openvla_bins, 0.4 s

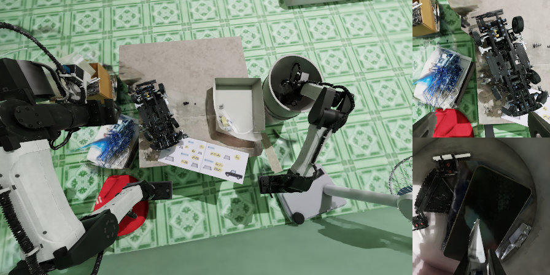R 471 -225 952, -3 3 100, 99 -10 4, 17. L -317 -81 454, -3 -26 97, 100 -6 1, 94. Camera 962, 1 -20 -98

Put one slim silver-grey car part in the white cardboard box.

108 122 71 129 129 126 0 128 128 128 128 128 128 255
